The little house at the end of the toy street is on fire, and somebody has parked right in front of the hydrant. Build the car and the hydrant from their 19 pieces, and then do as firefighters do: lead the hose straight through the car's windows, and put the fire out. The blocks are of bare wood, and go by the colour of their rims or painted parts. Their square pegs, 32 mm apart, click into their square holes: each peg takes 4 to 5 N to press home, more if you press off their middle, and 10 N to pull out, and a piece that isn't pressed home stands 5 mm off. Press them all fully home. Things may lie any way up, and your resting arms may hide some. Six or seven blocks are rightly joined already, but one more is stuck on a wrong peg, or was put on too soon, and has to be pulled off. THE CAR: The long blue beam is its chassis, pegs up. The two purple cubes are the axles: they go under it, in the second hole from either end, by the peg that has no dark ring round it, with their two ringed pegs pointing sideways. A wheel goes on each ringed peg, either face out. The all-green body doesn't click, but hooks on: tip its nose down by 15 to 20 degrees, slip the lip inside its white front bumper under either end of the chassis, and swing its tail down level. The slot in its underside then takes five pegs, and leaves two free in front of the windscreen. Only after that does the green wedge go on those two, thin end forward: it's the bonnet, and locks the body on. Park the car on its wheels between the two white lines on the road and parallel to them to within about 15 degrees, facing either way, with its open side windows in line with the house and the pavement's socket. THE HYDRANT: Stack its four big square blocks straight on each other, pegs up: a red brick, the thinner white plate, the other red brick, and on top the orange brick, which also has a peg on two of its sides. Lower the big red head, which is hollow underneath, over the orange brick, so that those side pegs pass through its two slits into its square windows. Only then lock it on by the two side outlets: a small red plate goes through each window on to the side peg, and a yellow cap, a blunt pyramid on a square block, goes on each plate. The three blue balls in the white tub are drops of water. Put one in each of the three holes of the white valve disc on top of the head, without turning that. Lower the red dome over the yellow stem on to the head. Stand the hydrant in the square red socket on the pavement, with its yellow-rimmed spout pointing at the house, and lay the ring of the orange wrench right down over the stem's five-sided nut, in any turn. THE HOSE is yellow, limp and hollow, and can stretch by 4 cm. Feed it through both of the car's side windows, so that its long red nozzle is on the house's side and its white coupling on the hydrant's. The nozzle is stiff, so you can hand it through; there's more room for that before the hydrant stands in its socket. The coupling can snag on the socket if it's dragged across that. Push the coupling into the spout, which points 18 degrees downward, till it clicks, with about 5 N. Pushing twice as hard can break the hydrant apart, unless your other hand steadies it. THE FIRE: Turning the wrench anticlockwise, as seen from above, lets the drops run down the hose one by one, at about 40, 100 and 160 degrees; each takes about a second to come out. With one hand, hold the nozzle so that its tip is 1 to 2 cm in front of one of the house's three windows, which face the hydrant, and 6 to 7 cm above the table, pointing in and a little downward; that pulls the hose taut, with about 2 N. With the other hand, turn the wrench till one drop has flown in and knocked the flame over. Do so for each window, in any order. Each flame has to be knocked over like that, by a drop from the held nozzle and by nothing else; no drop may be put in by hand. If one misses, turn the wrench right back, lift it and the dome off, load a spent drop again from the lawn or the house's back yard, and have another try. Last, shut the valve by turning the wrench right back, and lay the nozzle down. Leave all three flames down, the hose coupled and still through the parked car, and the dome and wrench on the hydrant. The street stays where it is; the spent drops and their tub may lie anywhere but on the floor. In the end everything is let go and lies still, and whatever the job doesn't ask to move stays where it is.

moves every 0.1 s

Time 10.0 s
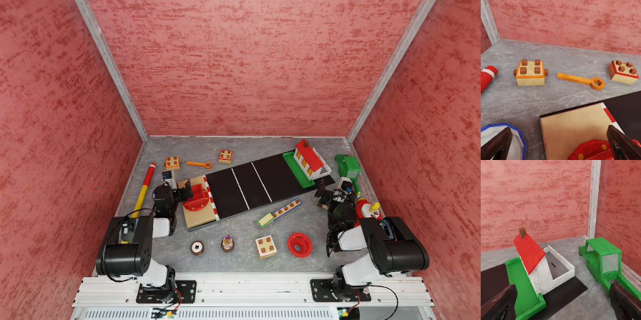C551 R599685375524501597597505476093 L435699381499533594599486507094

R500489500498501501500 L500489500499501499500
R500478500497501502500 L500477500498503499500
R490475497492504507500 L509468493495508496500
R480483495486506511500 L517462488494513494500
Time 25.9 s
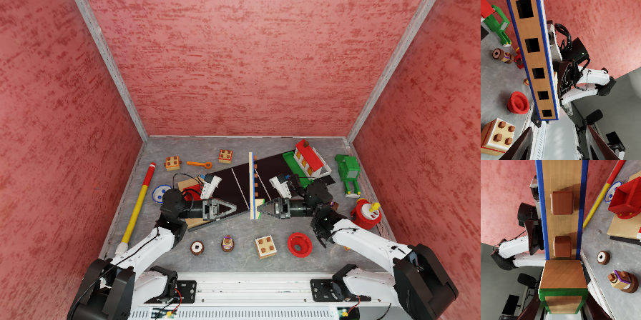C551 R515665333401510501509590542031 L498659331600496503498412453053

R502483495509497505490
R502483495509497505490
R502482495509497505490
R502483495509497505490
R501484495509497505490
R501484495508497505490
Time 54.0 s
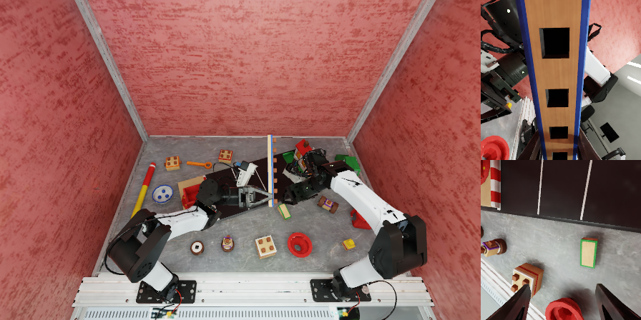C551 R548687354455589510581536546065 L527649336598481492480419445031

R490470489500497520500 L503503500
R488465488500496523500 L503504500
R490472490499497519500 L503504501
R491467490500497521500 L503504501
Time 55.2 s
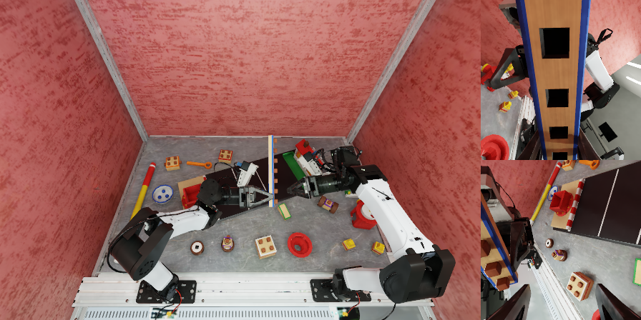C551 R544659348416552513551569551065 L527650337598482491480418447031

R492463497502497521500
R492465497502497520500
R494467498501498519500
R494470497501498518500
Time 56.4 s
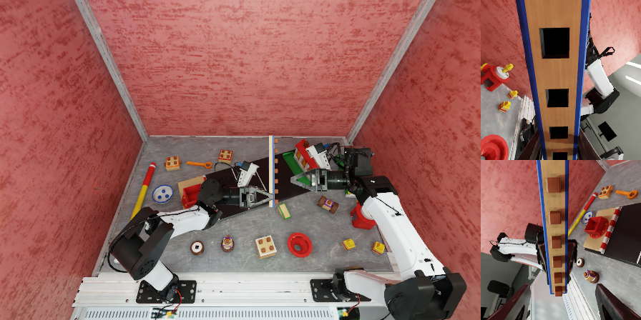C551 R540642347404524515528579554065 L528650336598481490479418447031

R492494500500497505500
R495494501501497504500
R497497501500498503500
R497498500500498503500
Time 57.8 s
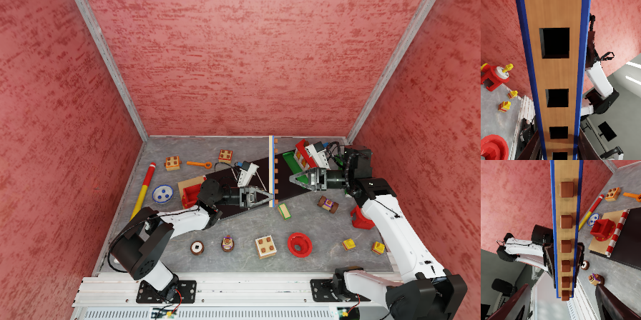C551 R539639346403520513524580555065 L528650336598481490479418447031

R499503502
R500503502
R500503502
R500503502
R500503503
R500504503
R500503502
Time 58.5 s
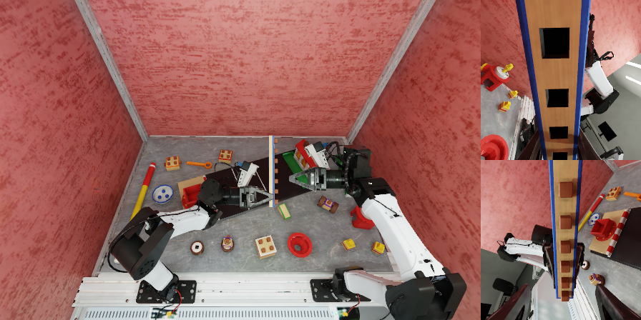C551 R539640346403520513523580555065 L528650336598481490479418447031

R500502501
hold
R500502501
R500502501
R494503502
R488504503
R481505505
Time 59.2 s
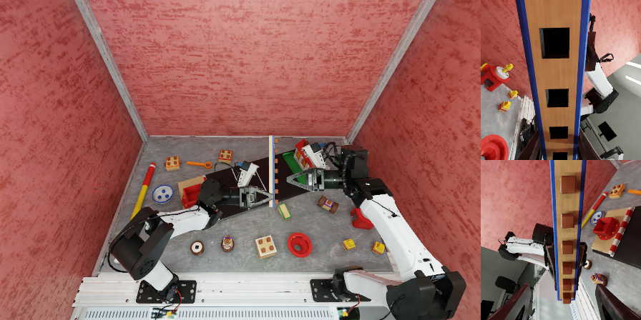C551 R536640345402519510521581555065 L528650336598481490479418447031

R479505508
R484503510501503499500
R486503512501504499500
R488503513501505499500
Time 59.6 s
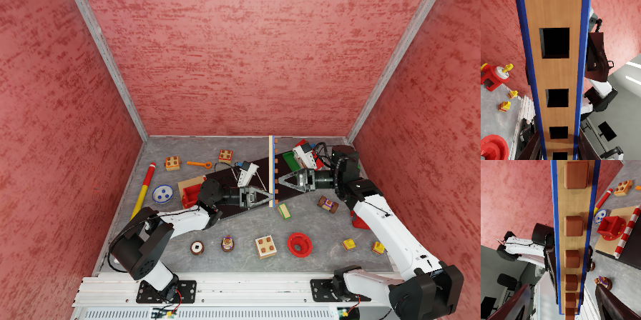C551 R530641345402519508520581555065 L528650336598481490479418447031

R489504511501505499500
R491504510501505499500
R492503511501505499500
R492504510501505499500
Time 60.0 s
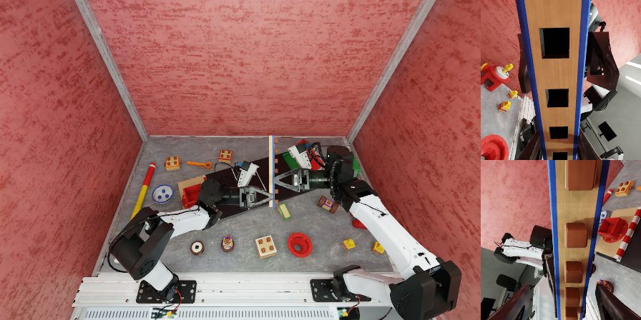C551 R527641346402519508520581555065 L528650336598481490479418447031

R494504510500504499500
R494504509500504499500
R494503510501504499500
R495502508501504499500
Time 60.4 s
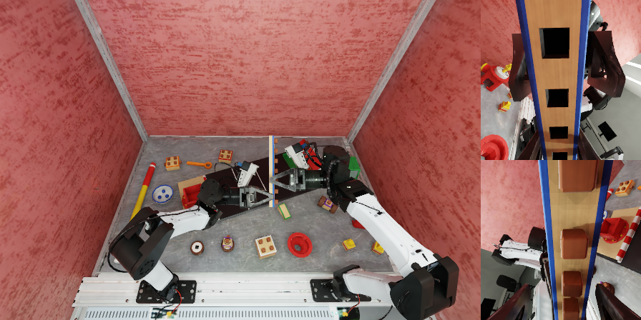C551 R524642347402519508521581555065 L528650336598481490479418447031

R498502508501504499500
R500502508501504499500
R500502507501504499500
R500502507501504499500
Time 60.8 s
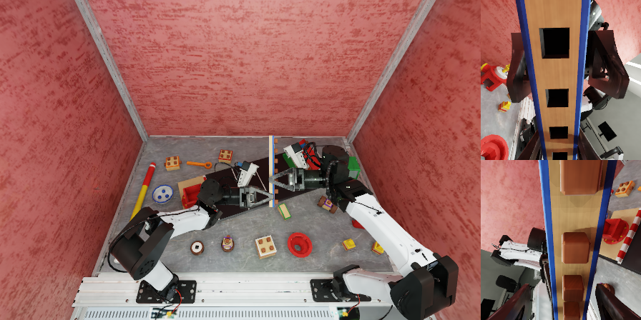C551 R524642347402519509521581555065 L528650336598481490479418447031

R500502507501504499500
R501502507501504499500
R501502506501503499500
R501502506501503499500
R501503506500503499500
R501502506501503499500
R501503506501503499500
R501503506501503499500
R501503506500503499500
R501503506500503499500
R501502506501503499500
R501502506501503499500
R501503506500503499500
R501503506501503499500
R501503506501503499500
R501502506501503499500
R501502506501503499500
R501502506501503499500
R501502506501503499500
R501502506501503499500
R501504507500503499500
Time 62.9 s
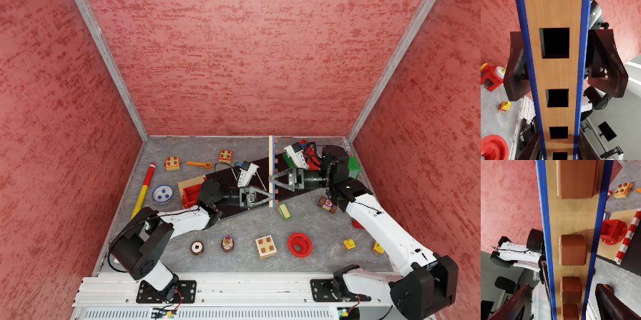C551 R524642348402519510522581555065 L528650336598481490479418447031

R501504508
R501503505
R501501502
R500499500
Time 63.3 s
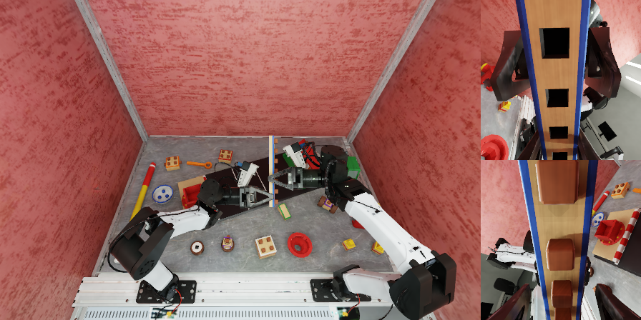C551 R524643349403520511523581554065 L528650336598481490479418447031

R500498499
R501498499
R501498499
R501498499
R501498499
R501498499
R501498499
R501498499
R501498499
R501498499
R501498499
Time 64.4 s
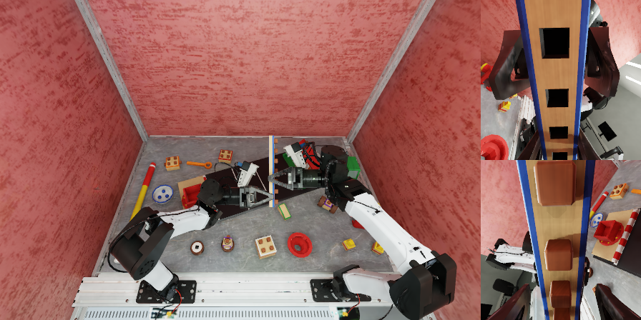C551 R524643349403520512523581554065 L528650336598481490479418447031

R501498499
hold
hold
hold
hold
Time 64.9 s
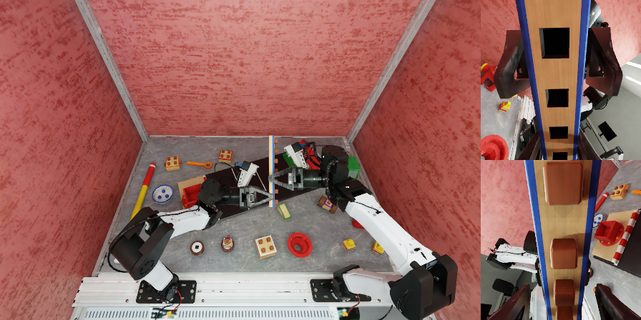C551 R524643349403520512523581555065 L528650336598481490479418447031

R499500499500500500460
R500500499500500500460
R500500500500500500460
R500499500500500500470
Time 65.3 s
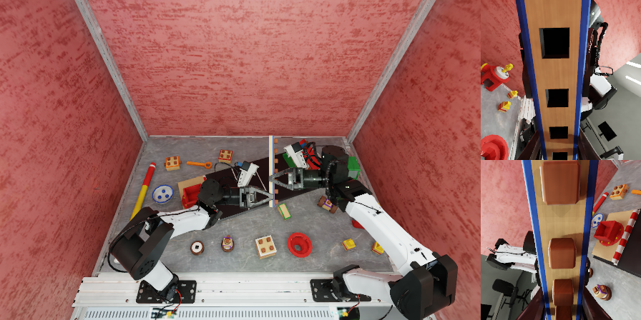C551 R524643349403520512523581554031 L528649336598481490479418447031

R500499500500500500470
R500499500500500500470
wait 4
L500500500500500501521
L500500500500500501521
L500500500500500501519
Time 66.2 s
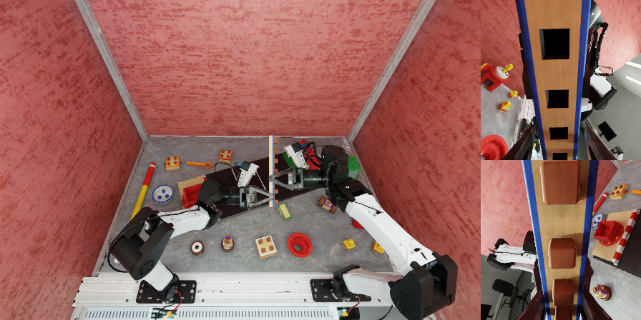C551 R524643349403520512523581554031 L528649336598481490479418447050

hold
hold
hold
hold
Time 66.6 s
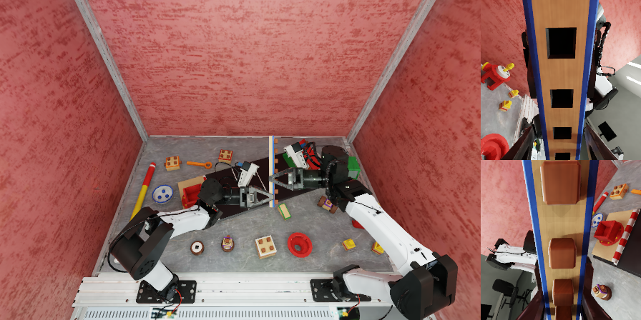C551 R524643349403520512523581554031 L528650337598482491480417447051

L499498499
L499497499
L499497499
L499497499
L499497499
L499498499
L499498499
L499498500
L499498500
L499498500
L499498499
L499498499
L499498499
L499498499
hold
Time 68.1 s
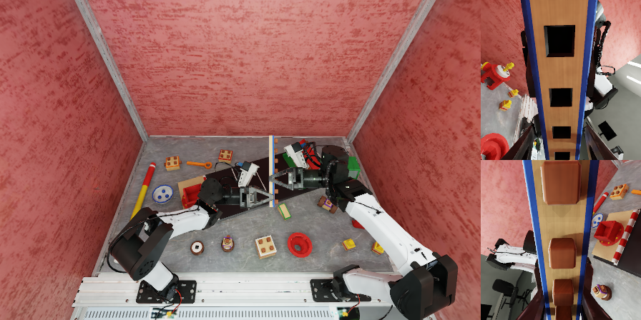C551 R524643349403520512523581554031 L528650336598482490480418447051

hold
hold
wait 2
L490503501501498502500
L480505503501496504500
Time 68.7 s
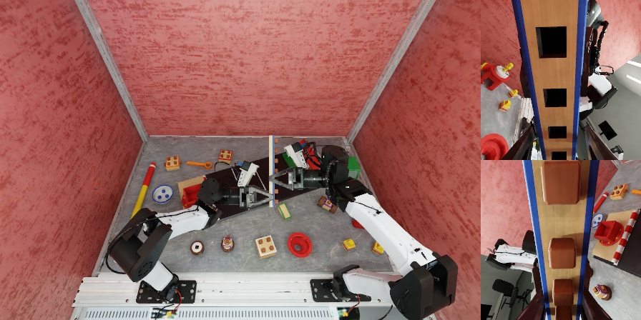C551 R524643349403520512523581554031 L527649336598482490480418446051

L472511502502491510500
L470519502501487516500
L475531496500485521500
L480543495498483524500
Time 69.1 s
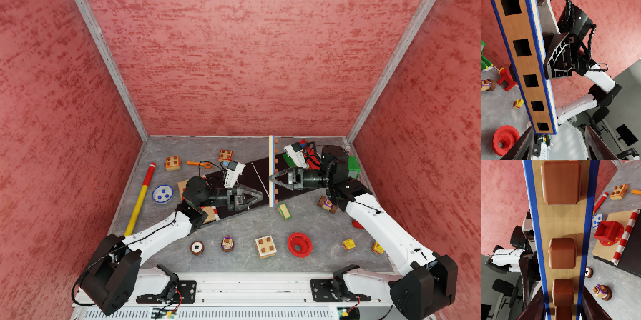C551 R524643349403520512523581554031 L518645334599489499491422438051

L484557495496481526500
L486565495495479527500
L486565494495479528500
L483562494497478528500
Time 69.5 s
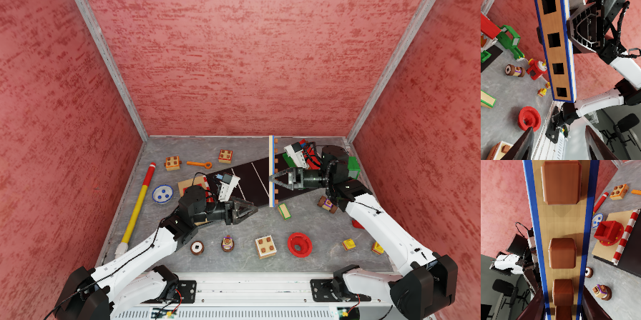C551 R524643349403520512523581554031 L513655329598511518520424438051

L481559495498477528500
L479559495499477528500
L478559495499477528500
L476558497499476528500
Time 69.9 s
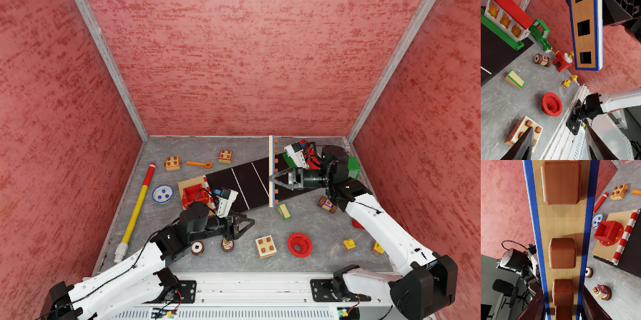C551 R524643349403520512523581554031 L510665323589529534545432441051

L474557497500475528500
L472556498500474528500
L470554498501473528500
L468552499501472528500
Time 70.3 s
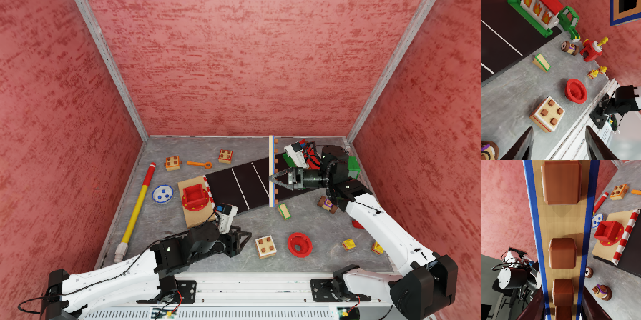C551 R524643349403520512523581554031 L506676317574547548567446449051

L466550500502472527500
L465547501504471527500
L465544500505471526500
L465539499506472525500
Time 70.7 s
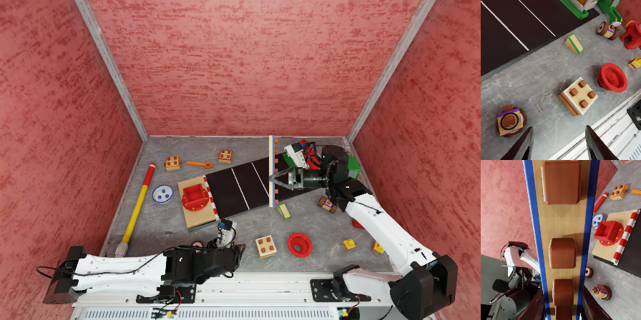C551 R524643349403520512523581554031 L501690312550563560586467462051

L467529500507473521500
L469522502508475518500
L472514503508479514500
L474511504508483512500
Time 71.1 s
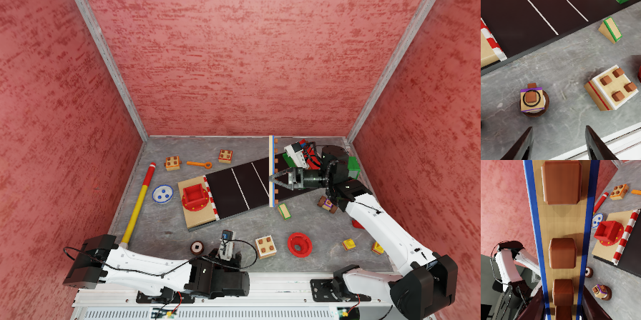C551 R524643349403520512523581554031 L496698309527568569596485478051

L476510504507485511500
L479509504507488510500
L482506504507490509500
L484505506506493508500
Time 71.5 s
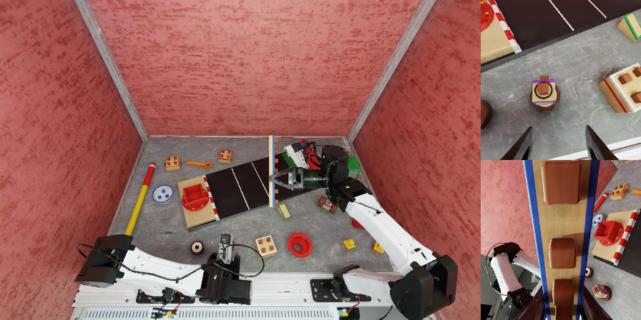C551 R524643349403520512523581554031 L493702308516568571599490487051

L486505509506494507500
L487506510506495508500
L488507510506496508500
L488506510506497507500
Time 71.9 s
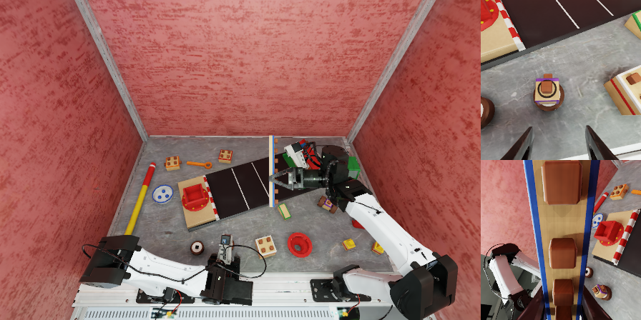C551 R524643349403520512523581554031 L493703308513568572599492489051

L489503509506497506500
L488502508506498506500
L487502508506498507500
L487502508506498507500
L487503508506498507500
L487503508506498507500
L487503508506498507500
L487503508505498507500
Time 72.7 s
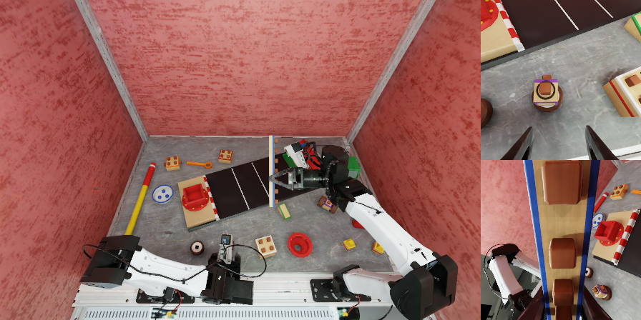C551 R524643349403520512523581554031 L493703309513567573599492490051

L487503508505498507500
L487503506505498507500
L488503505504499507500
L488503505504499507500
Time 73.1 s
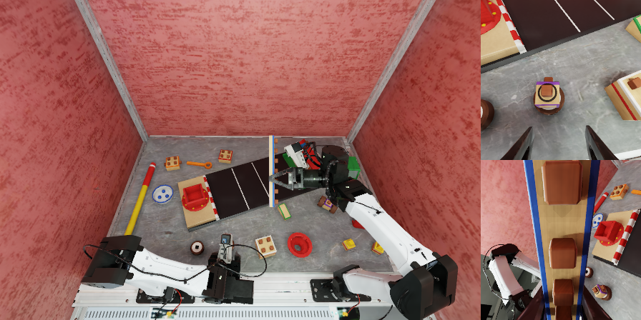C551 R524643349403520512523581554031 L493703309512567573599492490051

L488503505504499506500
L488503505504499506500
L488503505504499506500
L489503504504499506500
L489503504503499506500
L490502504503499506500
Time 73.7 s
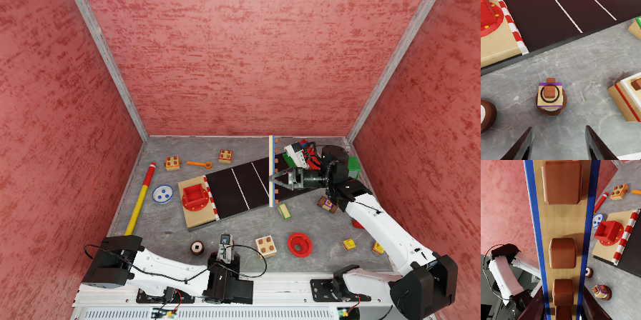C551 R524643349403520512523581554031 L492704310511566574599494491051

L491502503502500505500
L491502503502500505500
L491502503502500505500
L492501503502499504500
L492501503502499504500
L492501503502499504500
L492501503502500504500
L492505508502500505500
L492508512503500505500
L494513518503500504500
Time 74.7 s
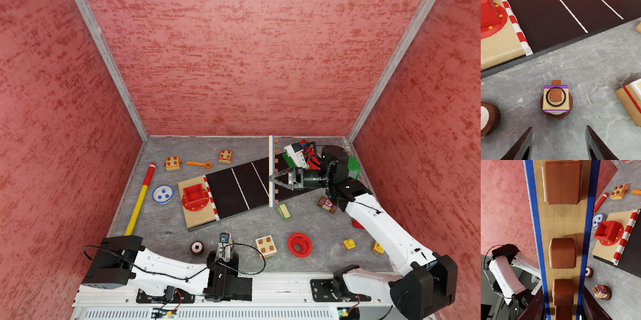C551 R524643349403520512523581554031 L491705311509566575600496492051

L497514520503501503500
L500511516502501502500
L503509513502502501500
L505508511502502501500
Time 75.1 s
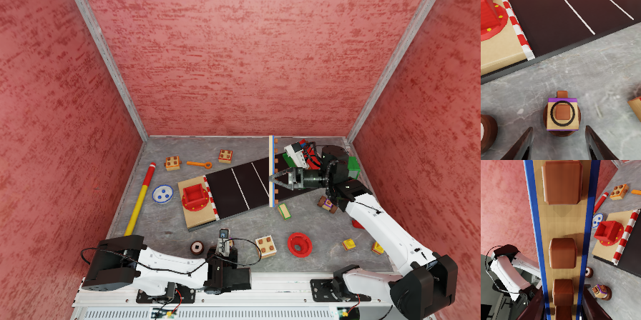C551 R524643349403520512523581554031 L489709317507565576600497493051

L502510511501502502500
L502509510501502503500
L501509508501502502500
L501509507500502502500
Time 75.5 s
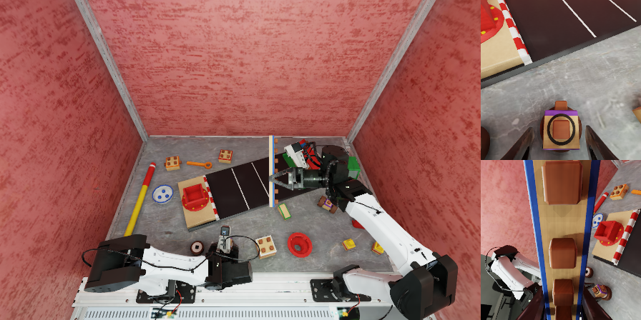C551 R524643349403520512523581554031 L490711320508564576600497492051

L500508505
L501508505
L501509505
L499510503499501503500
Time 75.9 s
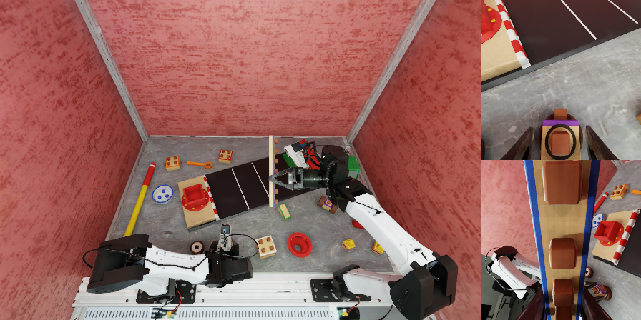C551 R524643349403520512523581554031 L490712322507563577600497492051

L499508501499501502500
L499506499
L499505499
L498505499499501502500
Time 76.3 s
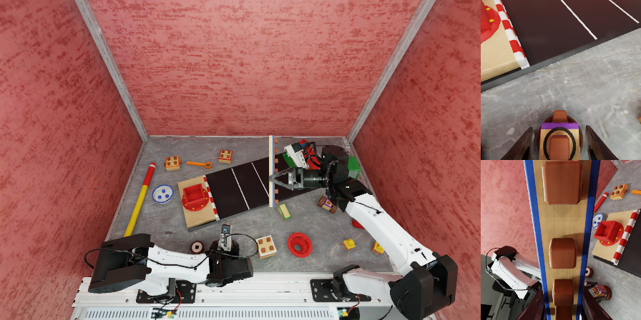C551 R524643349403520512523581554031 L491712323508563577600497492051

L498505499499501502500
L498505498498501502500
L497505498498501503500
L497506498498501503500
L497505499499501503500
L497505499499501503500
L497505499498501503500
L497505499498501502500
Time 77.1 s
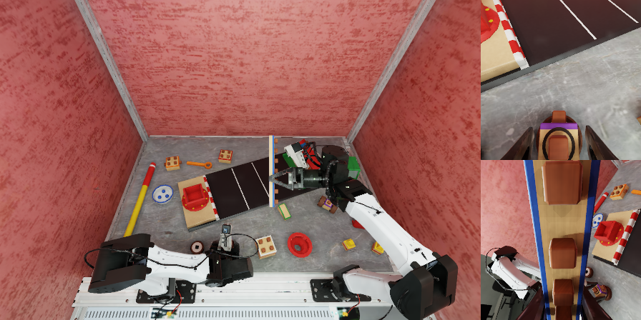C551 R524643349403520512523581554031 L491712323508563577600497492051

L497505498
L497505498
L497505498
L498505498
L498505498
L498505498
L498505498
L498505498
L498505499
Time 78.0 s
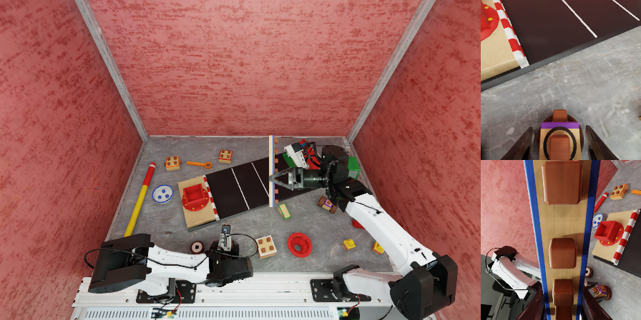C551 R524643349403520512523581554031 L491713323508564577600498492051

L498503499
L499502500
hold
hold
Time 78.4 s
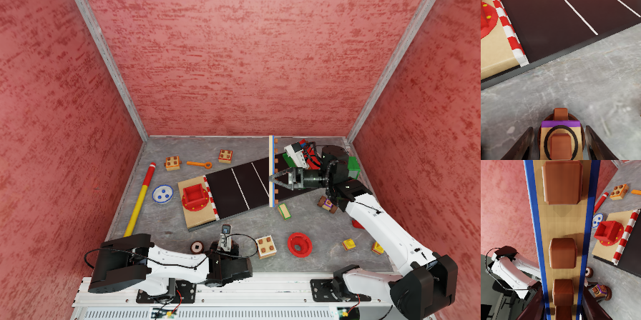C551 R524643349403520512523581554031 L490713322508565576600499491051

L499501500500500501460
L499501500500500501460
L499501500500500501468
L499501500500500501471
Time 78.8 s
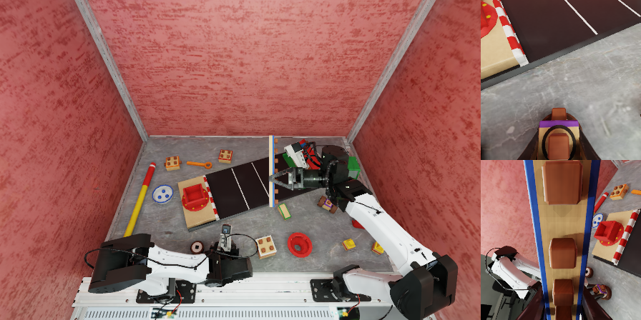C551 R524643349403520512523581554031 L490713322508565576600498491031

L499501500501500501470
L499501500501500501470
hold
hold
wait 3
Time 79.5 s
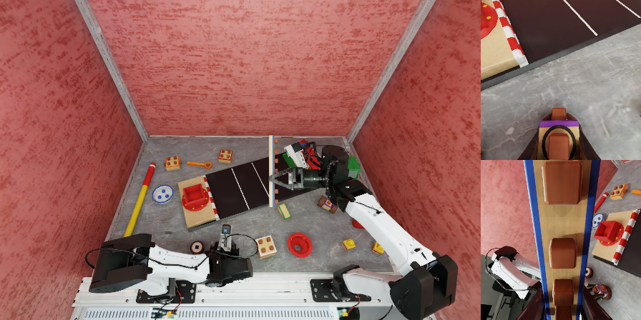C551 R524643349403520512523581554031 L491713322508564576600498491031

L498501500
L498501500
L498501500
L498501500
L498501500
L498501500
L498501500
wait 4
R492507496495499499490 L499490500500502500490
R485514492490498498490 L499479500500503499490
R476522488483497496490 L501471500500510496490
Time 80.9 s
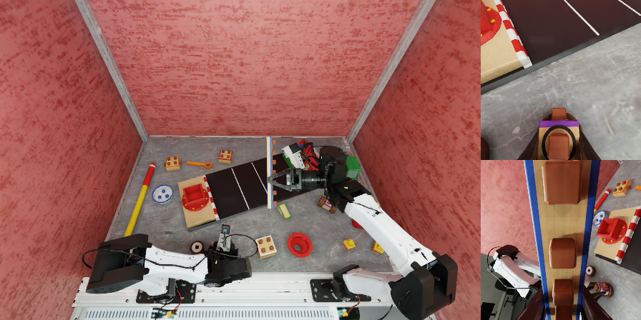C551 R522643347403521510523582553031 L489713322507564576599501490031

R472531488478497494490 L504467500501516492490
R470537489474498493490 L506468500501521491490
R470539489472498492490 L509470500502525491490
R471538488472499492490 L514468499502527490490
